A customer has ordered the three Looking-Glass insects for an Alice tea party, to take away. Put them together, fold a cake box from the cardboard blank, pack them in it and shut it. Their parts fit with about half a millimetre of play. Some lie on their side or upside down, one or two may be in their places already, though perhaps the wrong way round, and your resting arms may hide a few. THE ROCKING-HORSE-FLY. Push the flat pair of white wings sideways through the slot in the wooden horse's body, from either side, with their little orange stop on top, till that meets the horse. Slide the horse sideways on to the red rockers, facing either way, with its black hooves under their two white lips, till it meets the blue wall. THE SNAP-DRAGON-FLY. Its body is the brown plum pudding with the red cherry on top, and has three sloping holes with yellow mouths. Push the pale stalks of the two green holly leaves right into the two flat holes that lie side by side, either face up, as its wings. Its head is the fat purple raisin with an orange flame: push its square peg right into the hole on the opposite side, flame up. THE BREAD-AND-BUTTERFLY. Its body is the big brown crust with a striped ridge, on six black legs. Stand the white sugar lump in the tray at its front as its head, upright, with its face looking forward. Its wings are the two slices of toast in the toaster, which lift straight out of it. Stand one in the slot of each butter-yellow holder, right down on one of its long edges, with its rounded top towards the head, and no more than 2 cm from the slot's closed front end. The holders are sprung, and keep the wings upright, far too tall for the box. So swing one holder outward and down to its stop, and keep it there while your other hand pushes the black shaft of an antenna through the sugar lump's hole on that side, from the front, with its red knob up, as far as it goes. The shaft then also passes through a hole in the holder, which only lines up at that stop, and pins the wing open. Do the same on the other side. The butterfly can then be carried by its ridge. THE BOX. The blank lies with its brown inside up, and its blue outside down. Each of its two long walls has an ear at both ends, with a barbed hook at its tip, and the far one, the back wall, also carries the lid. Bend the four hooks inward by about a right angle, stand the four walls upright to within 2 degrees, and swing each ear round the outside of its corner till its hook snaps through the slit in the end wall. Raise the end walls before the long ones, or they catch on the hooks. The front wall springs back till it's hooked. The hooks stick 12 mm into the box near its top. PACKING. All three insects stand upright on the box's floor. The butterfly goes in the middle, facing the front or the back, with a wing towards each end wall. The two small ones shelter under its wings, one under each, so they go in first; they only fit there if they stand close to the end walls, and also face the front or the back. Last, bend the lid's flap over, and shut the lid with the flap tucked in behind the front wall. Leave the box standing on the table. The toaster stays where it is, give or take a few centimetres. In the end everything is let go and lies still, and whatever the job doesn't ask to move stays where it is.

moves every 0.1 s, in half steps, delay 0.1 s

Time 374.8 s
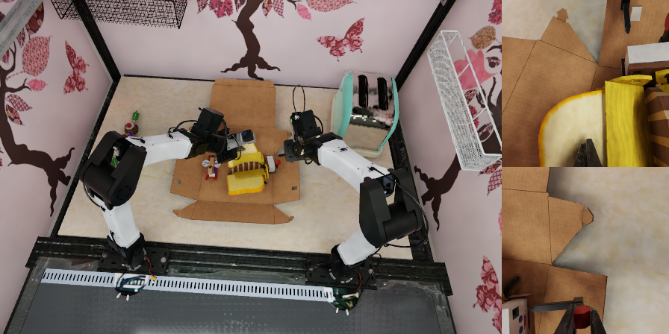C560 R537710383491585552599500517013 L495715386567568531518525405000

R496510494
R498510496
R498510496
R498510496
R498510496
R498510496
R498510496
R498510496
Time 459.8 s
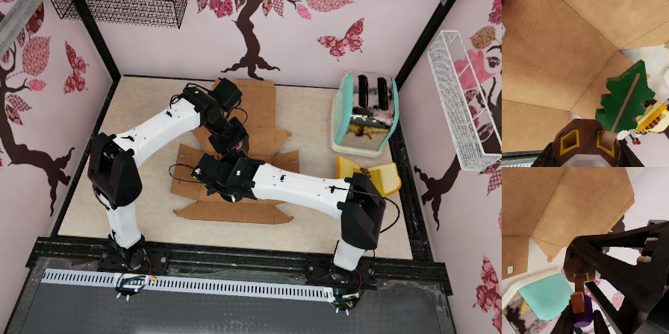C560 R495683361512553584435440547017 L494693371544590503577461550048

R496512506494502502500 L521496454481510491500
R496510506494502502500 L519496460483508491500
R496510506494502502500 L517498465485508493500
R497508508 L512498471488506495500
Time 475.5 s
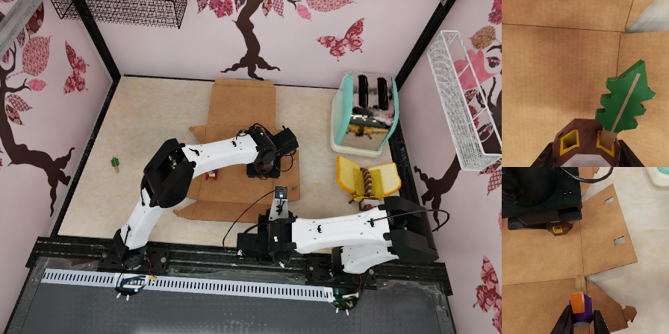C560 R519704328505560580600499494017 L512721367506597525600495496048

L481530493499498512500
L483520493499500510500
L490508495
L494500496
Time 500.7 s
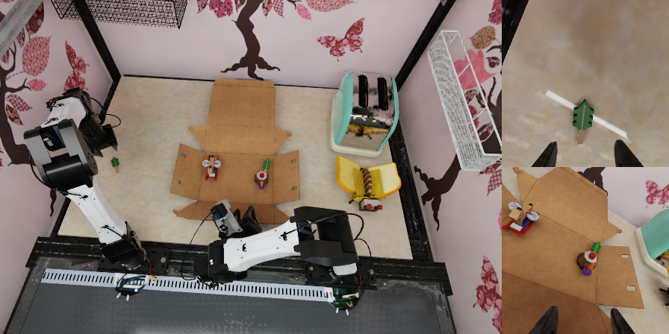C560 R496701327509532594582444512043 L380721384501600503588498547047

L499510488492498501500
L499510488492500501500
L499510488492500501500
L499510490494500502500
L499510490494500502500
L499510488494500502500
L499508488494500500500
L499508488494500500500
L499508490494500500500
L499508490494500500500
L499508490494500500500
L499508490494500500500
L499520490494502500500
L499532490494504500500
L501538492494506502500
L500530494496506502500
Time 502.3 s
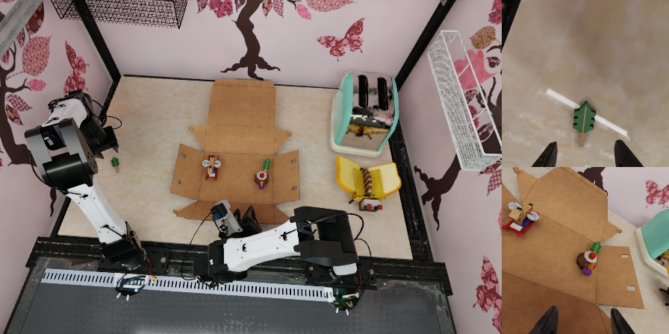C560 R496701327509532594582444512043 L380724383501600501588499547047

L498522500498506502500
L498518502500508502500
L500522500500508502500
L500526498498508502500
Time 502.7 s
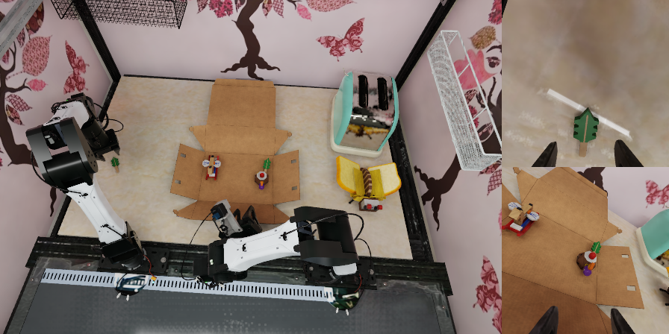C560 R496701327509532594582444512043 L380727383501600501589499546047

L500526498498508502500
L500522500498508502500
L500516500498506502500
L500510500
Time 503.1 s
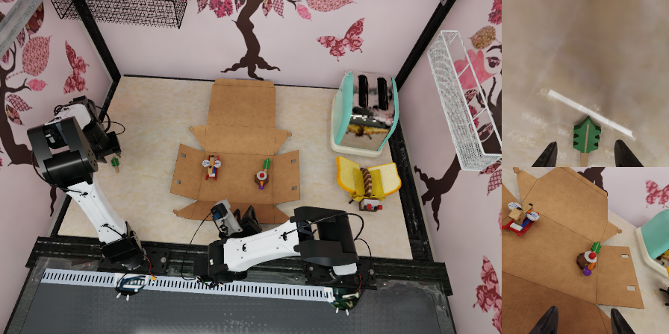C560 R496701327509532594582444512043 L380730383500600500590499544047

L502506500
L502506498
L502506498
L502506498
L502506498
L504506498
L504506498
L502506496
L502506496
L502506496
L502504498
L502504498
L502508498
L502512498
L502516498
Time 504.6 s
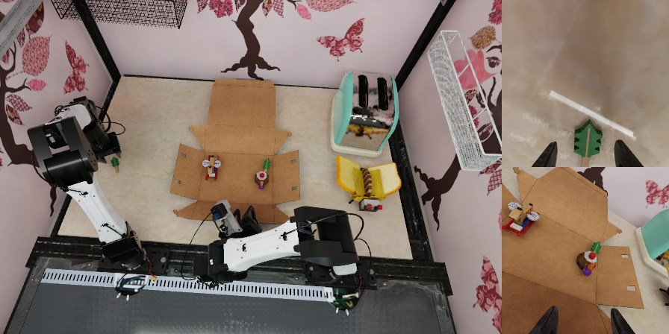C560 R496701327509532594582443512043 L379730383500600501590500544047

L502518496
L502514496
L502510498
L502506500
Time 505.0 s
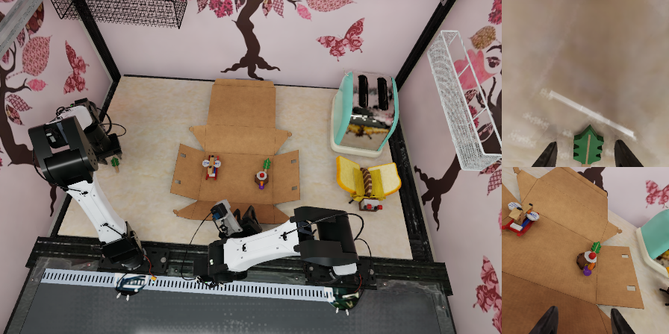C560 R496701327509532594582443512043 L379732383500600500590500544047

L502504500
L502504498
L502504498
L502504498
L502504498
L502504498
L502504498
L502502498
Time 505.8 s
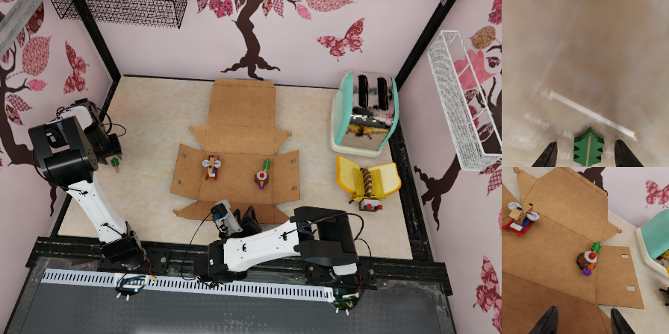C560 R496701327509532594582443512043 L379732383500600500590500544047

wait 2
L502500500500500500495
L502500500500500498495
L502500500500500498494
L502500500500500500494
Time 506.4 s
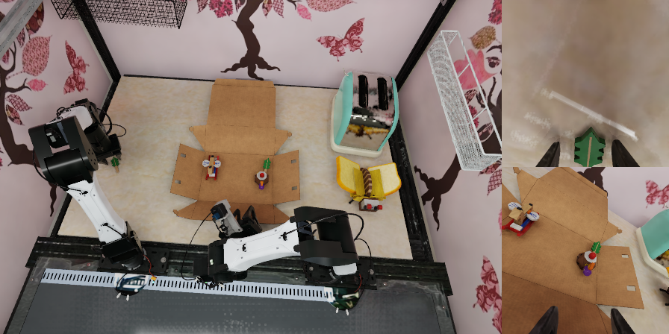C560 R496701327509532594582443512043 L379733383500600500590501543041

L502500500500500500494
L502500500502500500494
L502500500502500500494
L502498502502500500494
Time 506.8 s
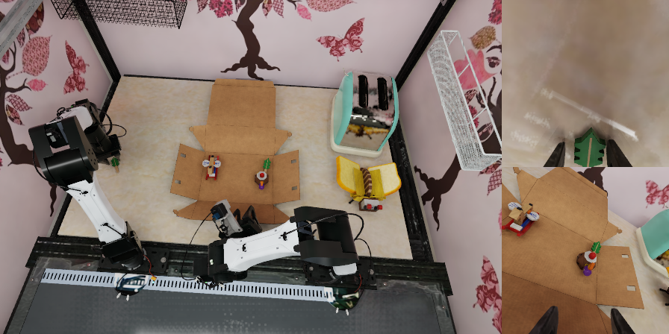C560 R496701327509532594582443512043 L379733383500600500590500543033

L500498500500500500494
L500498500500500500494
L500498500500500500494
L500498500500500500494
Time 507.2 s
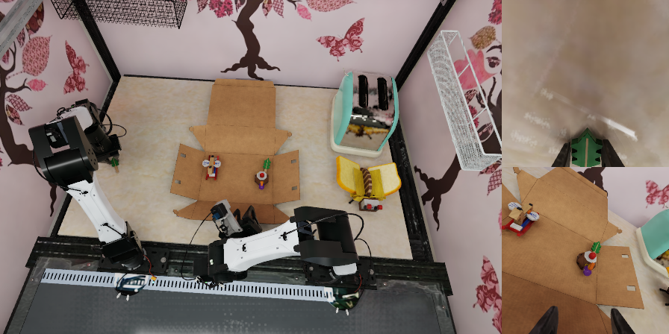C560 R496701327509532594582443512043 L379733383500600500590500543024

L500498500500500500494
L500498500500500500495
L500498500500500500495
L500498500500500500507
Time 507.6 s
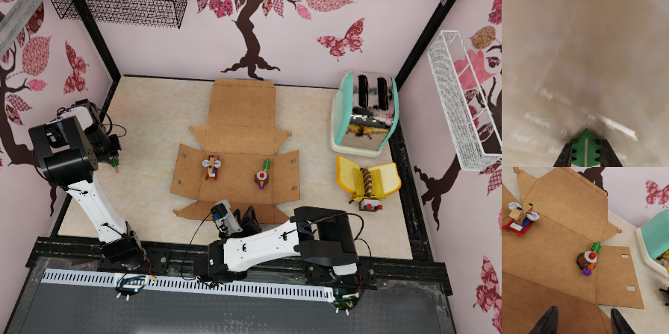C560 R496701327509532594582443512043 L379733383500600500590500543023

hold
hold
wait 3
L500466502
L500434500
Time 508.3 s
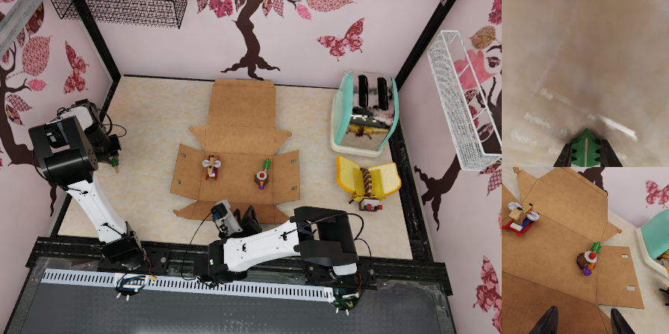C560 R496701327509532594582443512043 L379733383500600500590500543023

L500404500
L500382500
L504404496
L505436492
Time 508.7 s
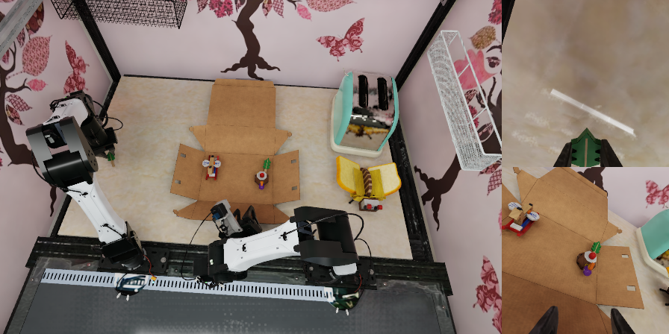C560 R496701327509532594582443512043 L379723384500600500590500543023

L507468485
L505480490
L502480496
L502480498
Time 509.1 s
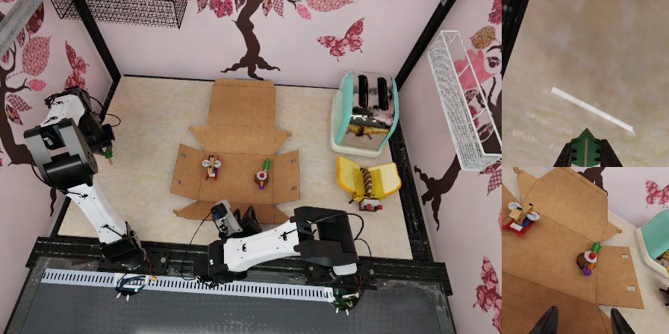C560 R496701327509532594582443512043 L379719383500600499590500543023

L500480500
L500480500
L500480502
L500480502
L500480502
L500480502
L500480502
L500480502
L500480504
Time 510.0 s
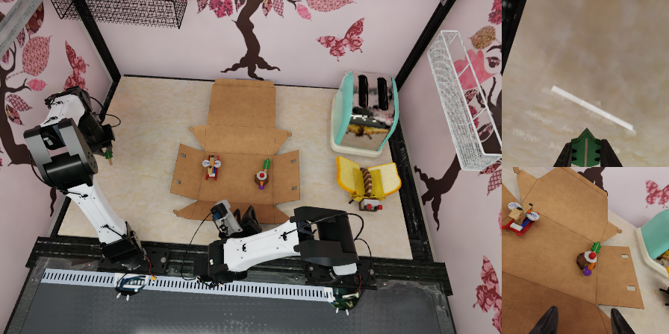C560 R496701327509532594582443512043 L380719382501600498590500543023

L498484504
L500490504
L500494502
L500494502
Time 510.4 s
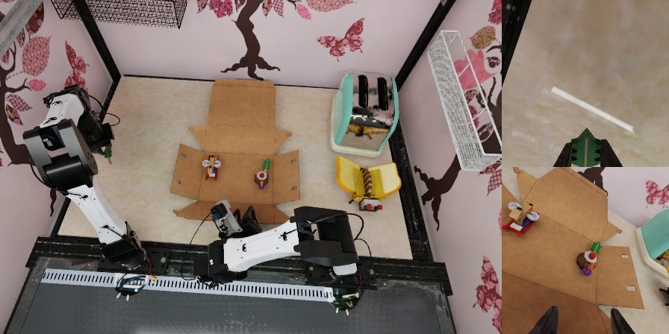C560 R496701327509532594582443512043 L379717383500600499590500543023

L500494502
L500494502
L500494502
L500494502
L500494502
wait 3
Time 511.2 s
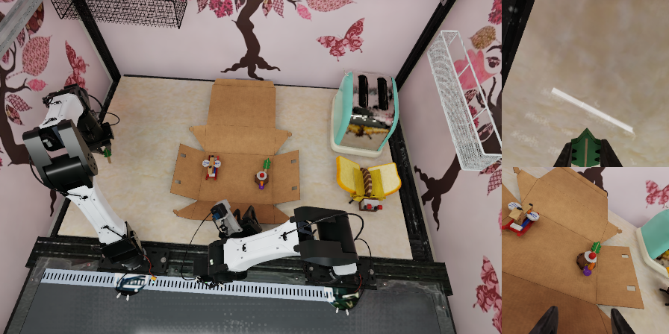C560 R496701327509532594582443512043 L379717383500600500590500543023

hold
L528488504
L555478506504502502500
L579468508506502504500
L566474503
L566488495502494500500
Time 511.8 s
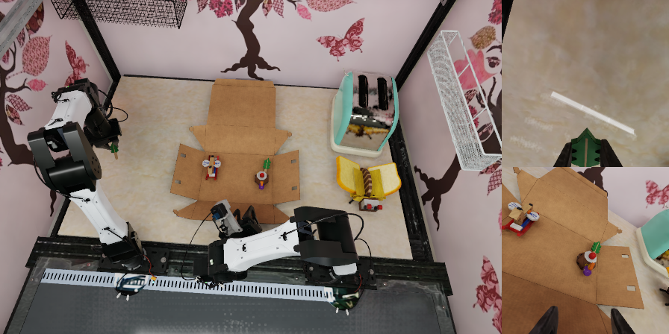C560 R496701327509532594582443512043 L388712385498600505592500539023

L568502491498492500500
L580506492498492500500
L568504495
L566504497502494502500
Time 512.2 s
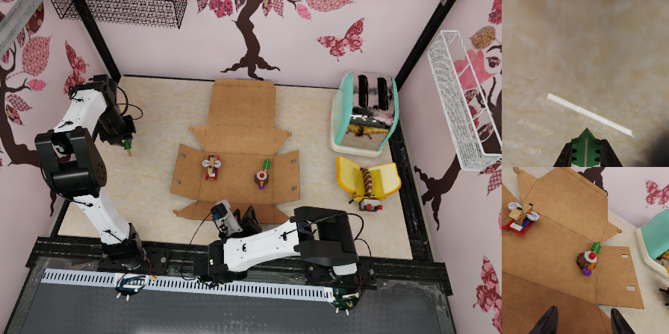C560 R496701327509532594582443512043 L400709386497600507593500537023

L566506495502492502500
L576508494502492504500
L564508501502494502500
L562510503504492504500
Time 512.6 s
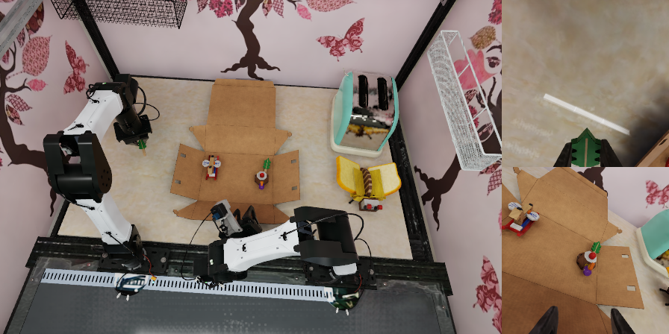C560 R496701327509532594582443512043 L413707386497600508593500536023

L563512505504490504500
L573510507506492506500
L563510505504494504500
L561512509506492504500
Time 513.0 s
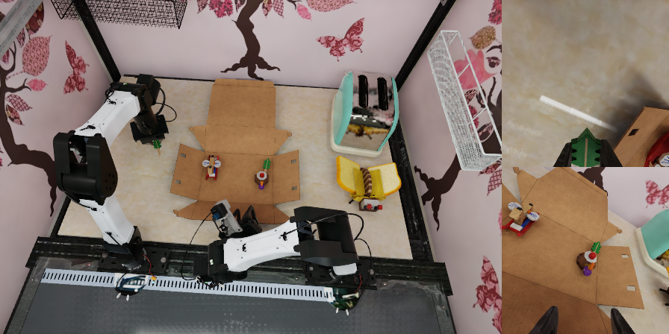C560 R496701327509532594582443512043 L425707386495599511594501534023

L561512513506490504500
L573512517508490505500
L563514517506492504500
L564522519506492504500
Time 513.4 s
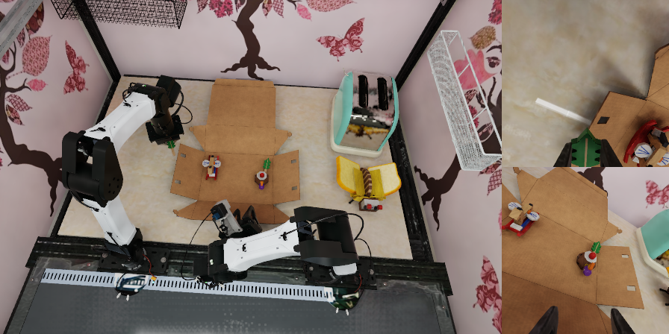C560 R496701327509532594582443512043 L437706386495599515594500534023

L564528519504492506500
L574530522504492506500
L566526519504494506500
L564528519504492506500
